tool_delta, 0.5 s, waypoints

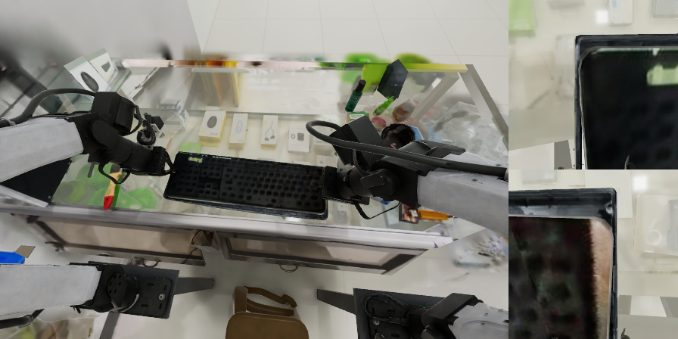R 156 494 193, -15 95 26, 97 19 -15, 31. L -263 497 264, 23 95 20, 97 -20 -15, 31. Camera 550, -4 89 46, 100 5 0

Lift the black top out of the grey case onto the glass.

R501509517499500500499 L495495519501499500499
